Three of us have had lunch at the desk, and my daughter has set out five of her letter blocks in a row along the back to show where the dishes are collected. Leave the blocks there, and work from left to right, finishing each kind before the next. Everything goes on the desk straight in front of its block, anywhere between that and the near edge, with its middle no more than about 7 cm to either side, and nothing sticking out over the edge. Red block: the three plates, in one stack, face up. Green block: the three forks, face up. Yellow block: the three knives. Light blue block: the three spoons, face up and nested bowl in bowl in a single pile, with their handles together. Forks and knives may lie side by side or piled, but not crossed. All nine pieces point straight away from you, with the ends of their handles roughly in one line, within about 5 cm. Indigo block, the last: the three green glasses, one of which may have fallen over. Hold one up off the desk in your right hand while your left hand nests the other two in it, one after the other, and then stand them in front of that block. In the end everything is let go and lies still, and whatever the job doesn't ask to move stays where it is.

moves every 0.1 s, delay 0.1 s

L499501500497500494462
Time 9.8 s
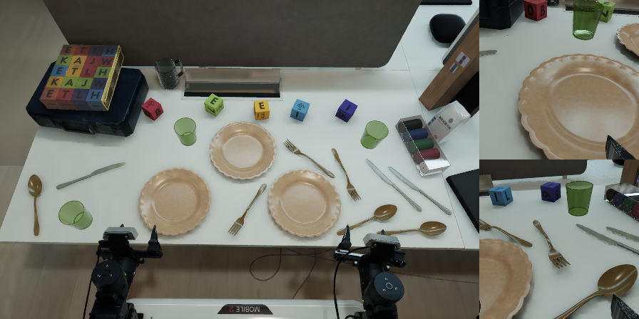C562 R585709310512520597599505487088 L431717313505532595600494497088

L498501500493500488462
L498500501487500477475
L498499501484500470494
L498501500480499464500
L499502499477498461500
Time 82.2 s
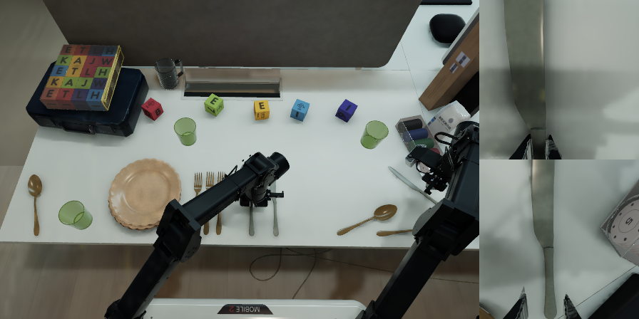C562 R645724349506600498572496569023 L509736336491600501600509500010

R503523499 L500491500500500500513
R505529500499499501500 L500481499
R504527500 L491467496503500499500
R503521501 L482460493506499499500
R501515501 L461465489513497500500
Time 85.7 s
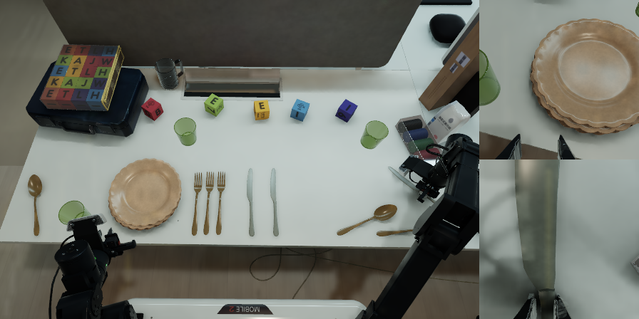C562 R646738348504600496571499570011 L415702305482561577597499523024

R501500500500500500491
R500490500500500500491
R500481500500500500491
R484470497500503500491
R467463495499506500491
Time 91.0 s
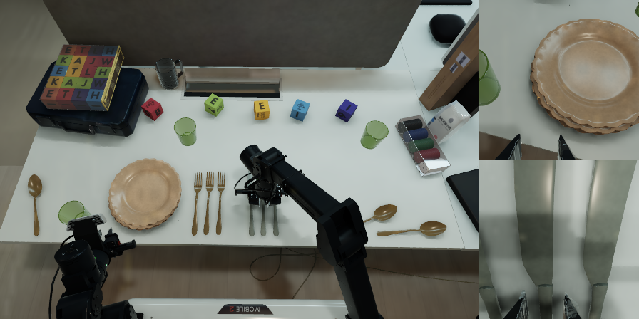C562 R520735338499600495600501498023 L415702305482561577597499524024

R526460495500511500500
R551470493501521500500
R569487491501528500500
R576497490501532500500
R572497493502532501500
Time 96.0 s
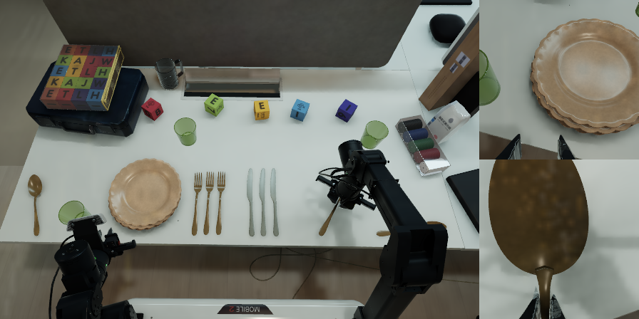C562 R571727335497600497588501453006 L415702305482561577597499524024

R448510516499456499494
R471516509499474499494
R492520504500489499494
R503516501
R503512503
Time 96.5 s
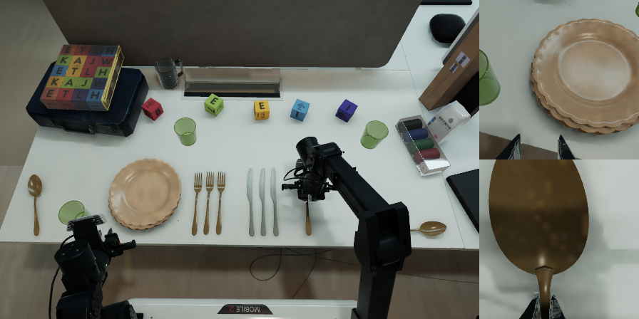C562 R553733340499600494600501497006 L415702305482561577597499524024

R501505503
R501501502
R502499501
R502499501
R502499501
hold
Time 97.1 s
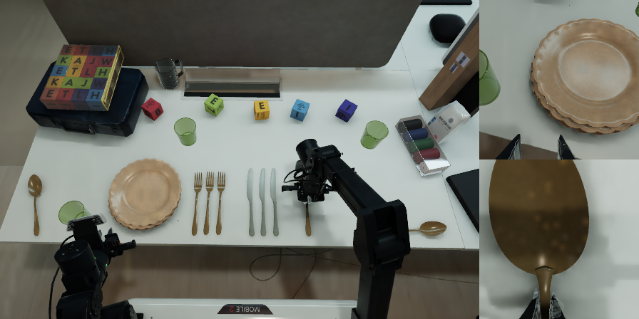C562 R554736340499600495600501498006 L415702305482561577597499524024

hold
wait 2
R500499500500500500514 L491502503498500499500
R500499500500500500511 L482503506497500499500
R500489500500500500509 L466504513496501498500
R500478500 L455503519496503497500
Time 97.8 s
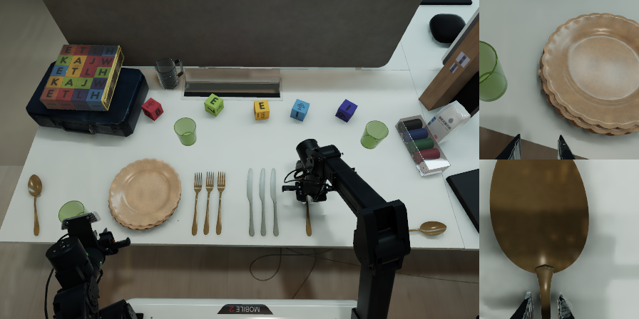C562 R554735340499600495600501498016 L410704306481565574596498526024

R512467496501506499500 L445505523495504496500
R524461491501513499500 L441505525495505496500
R548474485500527498500 L437507526495504496500
R563489480500536498500 L437507525494503496500
R572500476500541498500 L438510524494503495500
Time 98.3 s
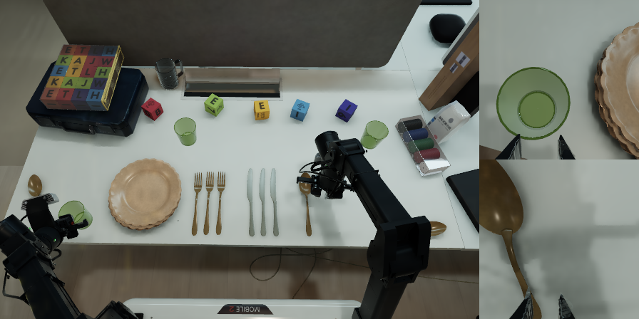C562 R566722337499600497597500477016 L382708316489575565596491527024

R571500479502541498500 L439513523493502494500
R570500481503541498500 L441519521492502493500
R570500481503541498500 L443522520492502493500
R570500480503541499500 L450523517492501493500
R569500480503541499500 L456523515492501494500
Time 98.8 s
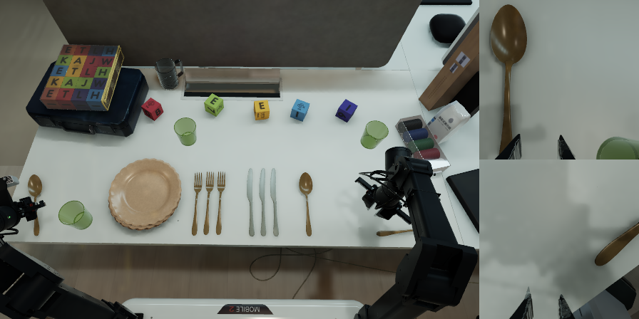C562 R601722325501600499563498422016 L350717328496583556595486527024

R563500481502538500500 L469517510494501495500
R558500483502535500500 L479512505495500496500
R542500489502526501500 L492504501497500497500
R530501492502519501500 L500500499
R513501498501510501500 L504499498
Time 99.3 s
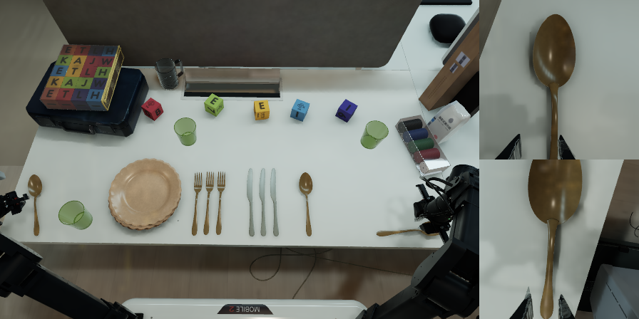C562 R628721316503600501514500401016 L338724332501587550595483528024

R504502501501504501500 L503499498
R499502502 L503498498
R499501501 L503498499
R499501501 L502498499
R499502501 L501498500
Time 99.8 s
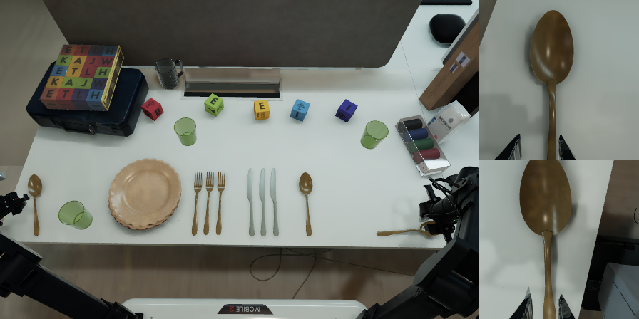C562 R630721315503600501509501400016 L338724332502587549594482528024

L500498500
L500498500
L500498500
hold
hold
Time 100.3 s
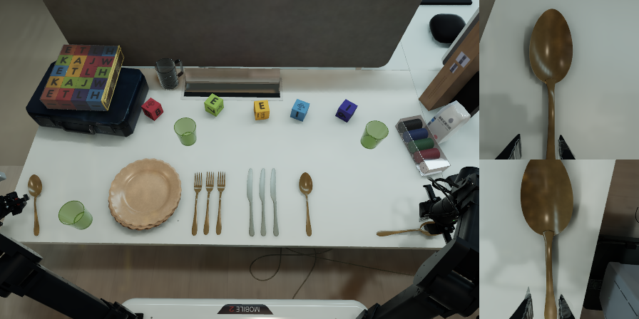C562 R630722316502600502508502400016 L338724332502587549594482528024

hold
hold
R500508500499500500511
R500517501499500500511
R500528501500500500507
R501533502
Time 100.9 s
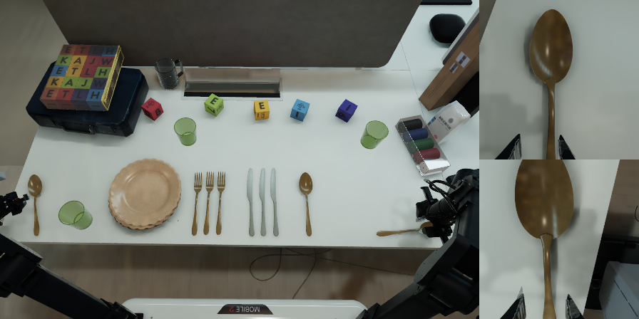C562 R630726315501600501508500400026 L338723332502587549594483528024

R501528503
R502520503
R502509503
R501503502
hold
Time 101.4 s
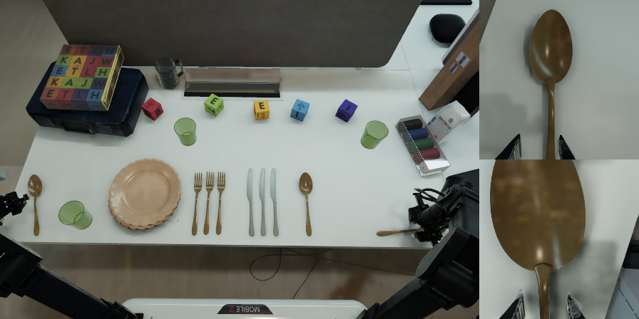C562 R630736316502600501508501400027 L338723332502587549594482528024

hold
hold
R500500500500499500472
R500500500500499500472
R500500500500500500485
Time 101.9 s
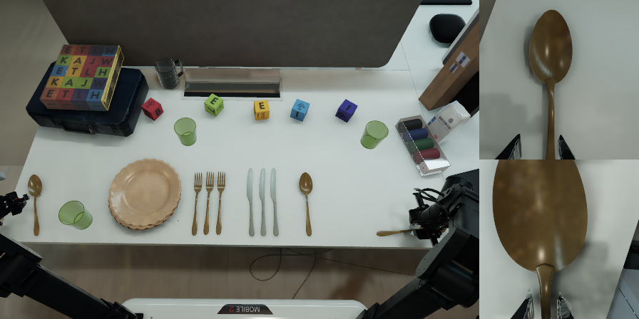C562 R630736316502600501508501400010 L338723332502587549594482528024

R500500500500500500495
R500500500500500500495
R500500500500500500495
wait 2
R500489500
R500478500
R482470506500488500495
R464469511500477499495
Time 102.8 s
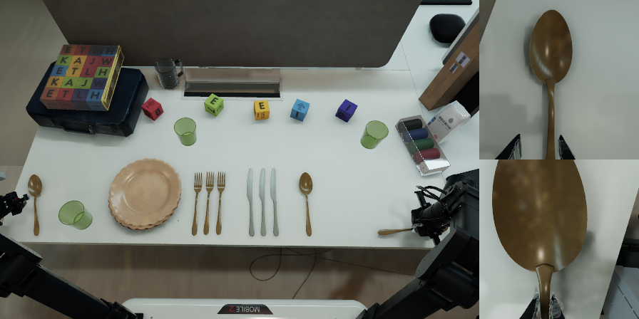C562 R630732316502600501510501400006 L338723332502587549594482528024

R442480517499464500495
R434490520499457500495
R430496521499453499495
R430497521499453499495
R431496521500453498495
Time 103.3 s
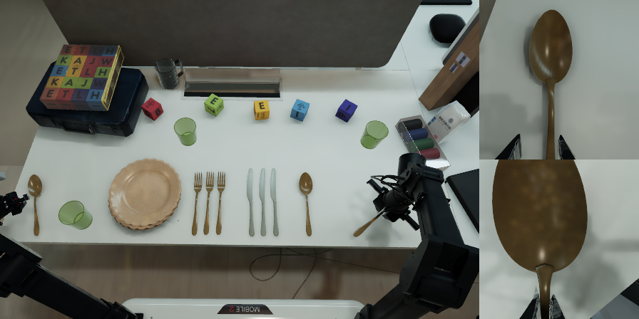C562 R601726327500600502565501424006 L338723332502587549594482528024

R432496523500453499495
R437497521500456499495
R442497519500459499495
R457497514500469498495
R471498510500478498495
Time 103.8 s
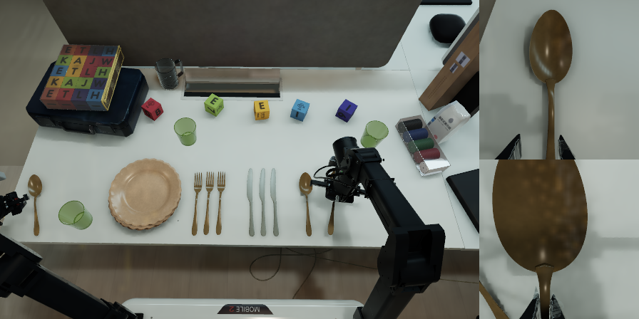C562 R569725338499600503599502484006 L338723332502587549594482528024

R488498504500489498495
R498498502500496499495
R502498500
R502499501
hold
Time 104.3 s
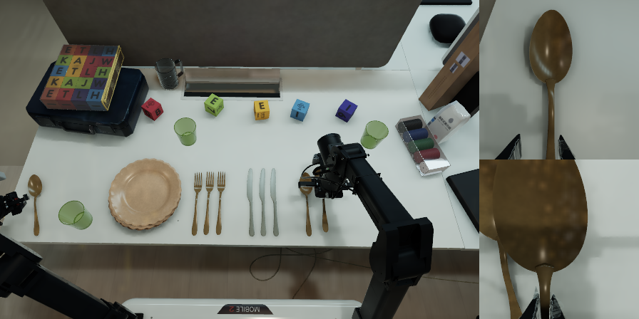C562 R564725340499600502600501498006 L338723332502587549594482528024

hold
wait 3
R493504500
R485508500
R476514501
R470518501
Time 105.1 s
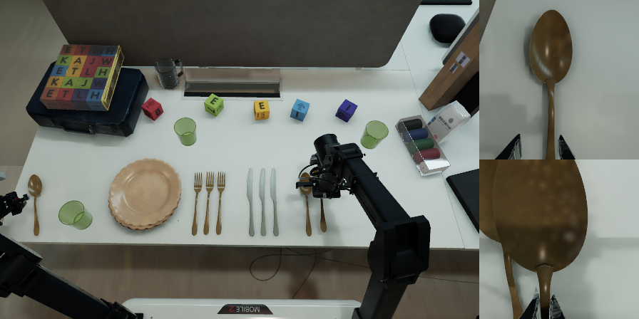C562 R561726340500600502600500498006 L338723332502587549594482528024

R479520500
R488518501
R496514501
R499511501
R500506501
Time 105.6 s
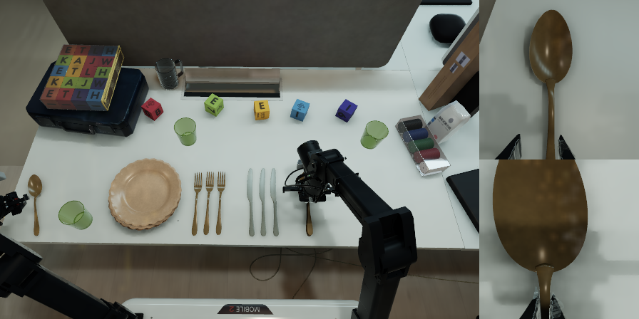C562 R554734340500600502600500498006 L338723332502587549594482528024

R499503501
R499502501
R500502501
R500502501
R499502501
R499502501
hold
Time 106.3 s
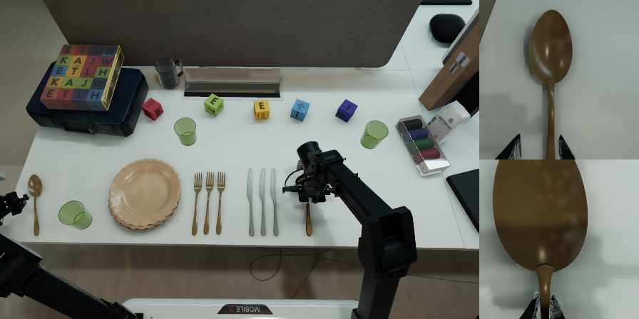C562 R554734340500600502600500498006 L338723332502587549594482528024

hold
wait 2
R500501500500500500514 L501507504
R500501500500500500512 L501515508
R500492500500500500509 L502525514
R499479498 L503533517500498500500
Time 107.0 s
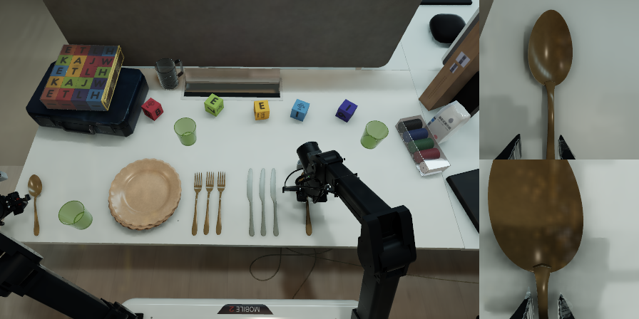C562 R554735341501600503600500497016 L339726333502587550595483527024

R505461492502501500500 L501531513
R511450486506502499500 L498523508
R528454471516504496500 L495513502
R542466459524507494500 L496508500
R549471457529508494500 L498505500
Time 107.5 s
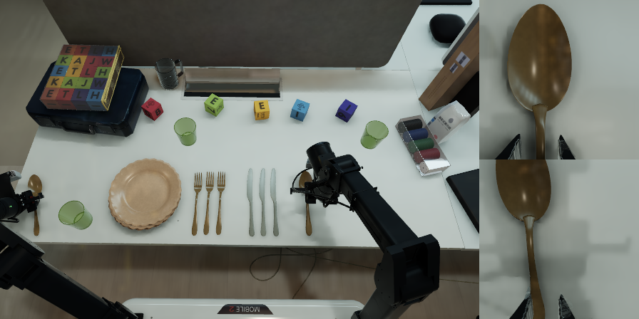C562 R560720333503599516600498494016 L340735338502586550594482528024

R549470463533509494500 L498505499
R549470462533508495500 L498505499
R549470461533507495500 L498505499
R544473463530505495500 L499503499
R539476466527504495500
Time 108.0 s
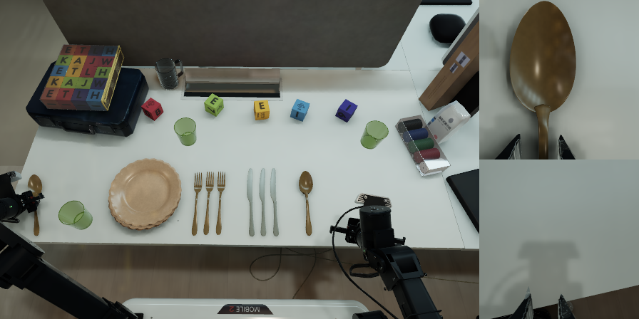C562 R584707311516578560597498478016 L340736338501587550594483528024

R527482475519501497500
R517486483513499498500
R506493493506497499500
R499496498503497499500
R497498500501497499500
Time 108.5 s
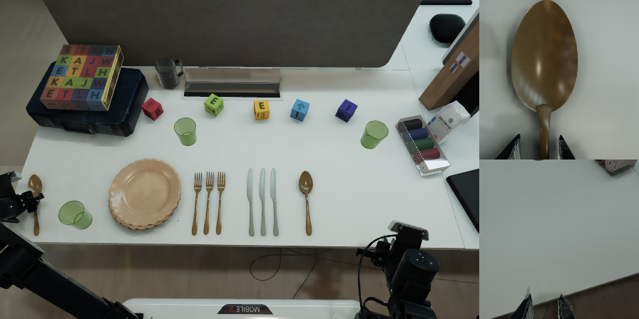C562 R595701301522561576596500472016 L340736338501587549594483529024

R498498500
R499498500
R499498500
R499498500
hold
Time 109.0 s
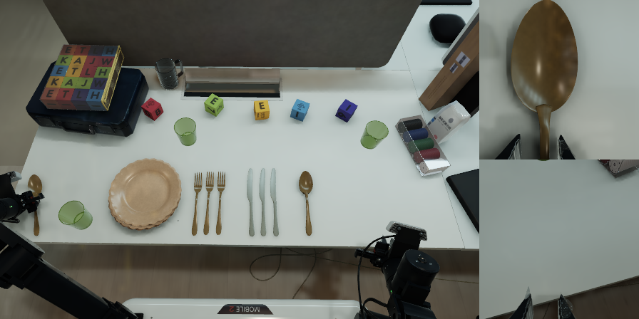C562 R594701301521560577597500474016 L340736338501587549594483529024

hold
hold
L500500500500500500476
L500500500500500500476
L500500500500500500488
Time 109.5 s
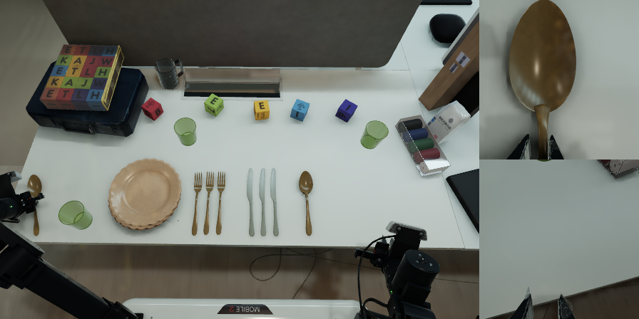C562 R594701301520560577597500475016 L340736338501587549594483529009

L500500500500500500495
L500500500500500500495
L500500500500500500495
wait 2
L500490500
L500480500
L509462500
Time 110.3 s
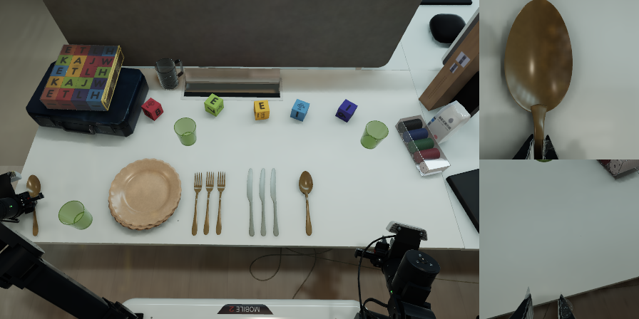C562 R594700301521560578597500475016 L340735338501587549594483529006

L518448500500501501495
L534441500501502501495
L548444501501503500495
L560456499500503498495
L565465499499503498495
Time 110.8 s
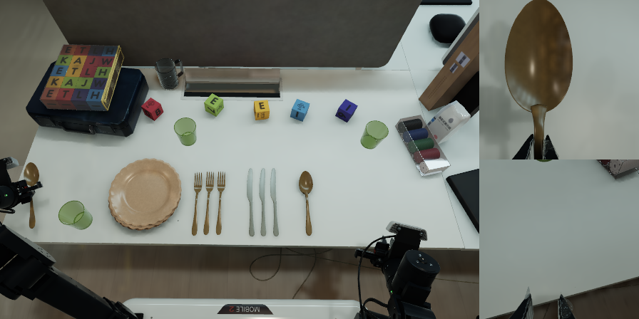C562 R594700301520560578597500475016 L353713338501587550595484526006

L569478498499503499495
L570485499
L570492500500502499495
L568495502
L568497502501501500495
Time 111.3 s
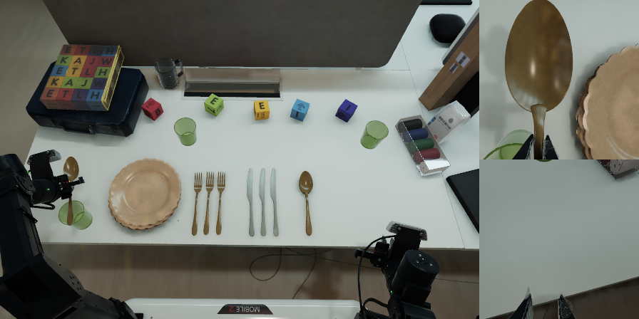C562 R594700301520560577597500475016 L386705337506588547596483520006

L568498502502501500495
L568497502
L568497502501500500495
L568497502501500500495
L567498502501500499495
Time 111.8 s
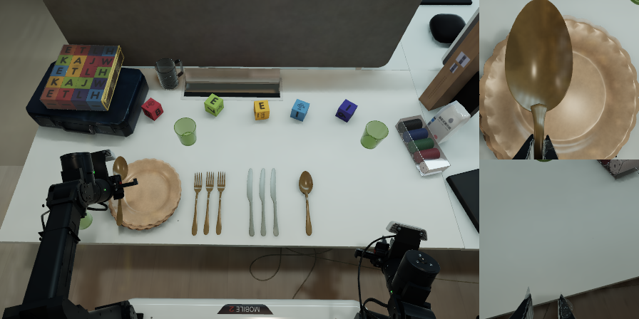C562 R594700301520560577597500475016 L421705337508588547598483514006

L567498502
L567497502502499499495
L568498502502499500495
L568497504502499500495
L568498505502499499495
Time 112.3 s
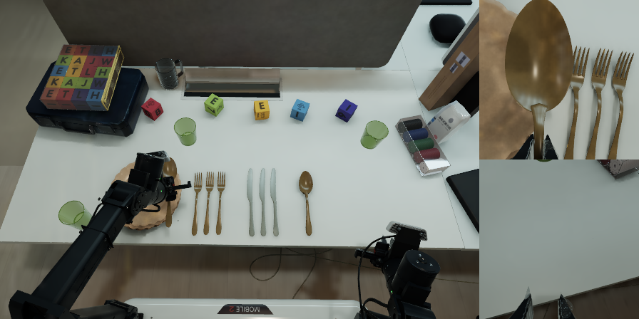C562 R594700301520560577597500475016 L455705337511588546598483509006

L567500504502499499495
L567504504502500499495
L568506504
L567510504502500500495
L567513504
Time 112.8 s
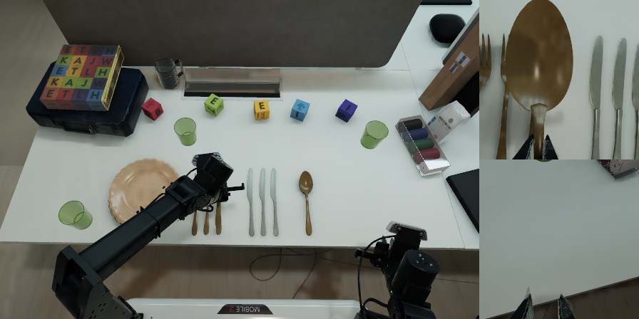C562 R594700301520560577597500475016 L489709337513588546598483505006

L565517504502500499495
L565518503502500499495
L565518504502501499495
L565517503
L558517502502501501495
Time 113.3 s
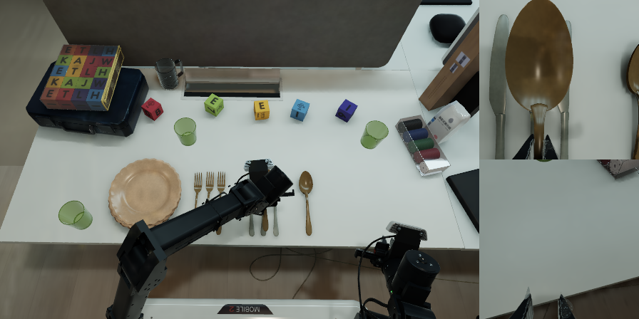C562 R594700301520560577597500475016 L522718338516587546598481501006

L552516502
L536510502501500501495
L523506502
L509500503
L501498503
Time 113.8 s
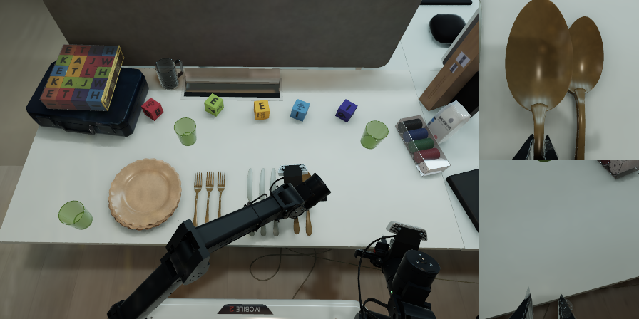C562 R594700301520560577597500475016 L542726338517588545598481499006

L497497502
L498496502
L498496502
L498497502
L499497502
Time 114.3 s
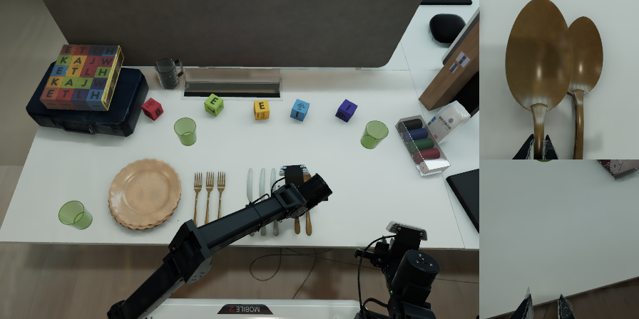C562 R594700301520560577597500475016 L542726338516588546598482499006

L500497501
L500498501
hold
hold
L507502501
L514505502
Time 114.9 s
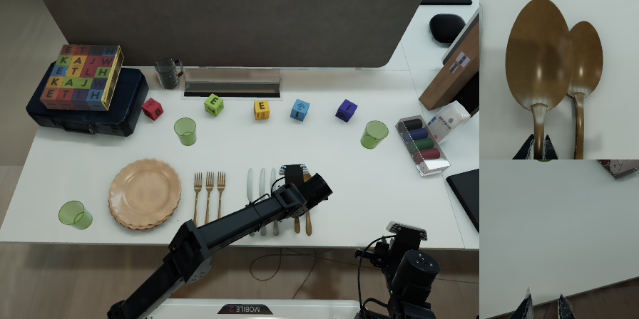C562 R594700301520560577597500475016 L543725339516587547598482500006

L523513502501500499495
L526519501502500498495
L519519501
L511516501
L504512503499500501495
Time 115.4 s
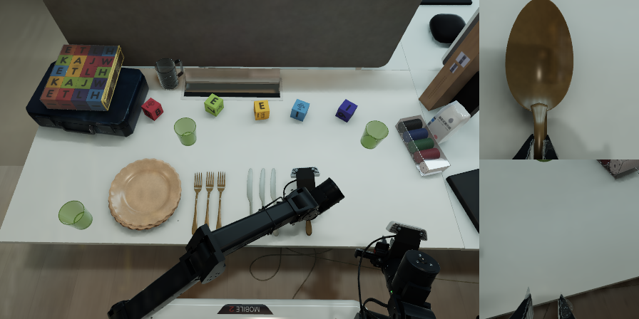C562 R594700301520560577597500475016 L552731339518586548598480499006

L502510503498500502495
L499508501498500503495
L497506499
L498503499
L498503500
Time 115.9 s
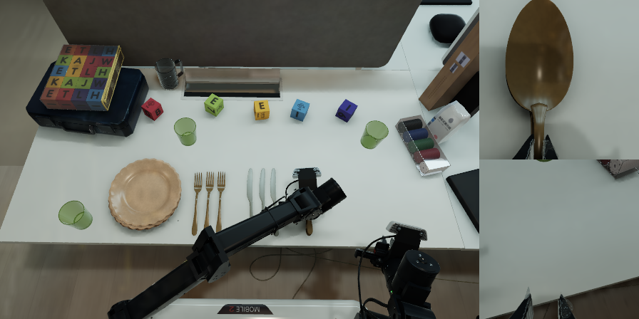C562 R594700301520560577597500475016 L553733340517586548598482499006

L498503500
L498504500
L499503500
L499503500
L499503499
L500502499
hold
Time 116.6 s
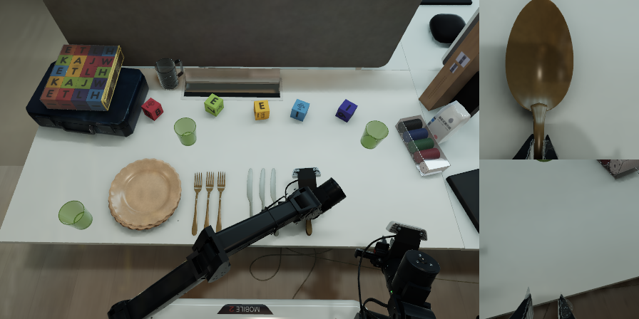C562 R594700301520560577597500475016 L553733340516587547598482499006

hold
hold
hold
R500500500500500500540 L500501500499500500514
R500500500500500500540 L500501499499500500512
R500500500500500500540 L500501499500500500509
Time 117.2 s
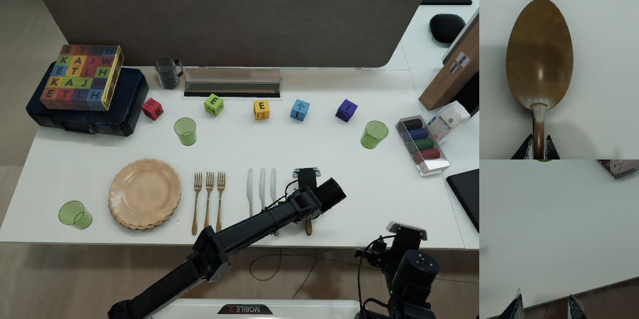C562 R594700301520560577597500475039 L553734340516587547598482499012

R500500500500500500539
R500500500500500500527 L502494502
R500500500500500500512 L503491503
L502493502
L500496501
